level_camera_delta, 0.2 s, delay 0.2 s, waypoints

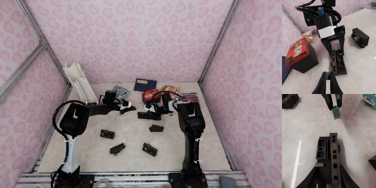R 43 863 525, -79 62 6, 8 1 100, 41. L -60 800 543, 96 29 4, -6 34 -94, 9. Camera 880, -1 76 65, 100 1 0

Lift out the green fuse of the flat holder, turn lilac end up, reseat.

R509527491492502490459 L542514476484498500491
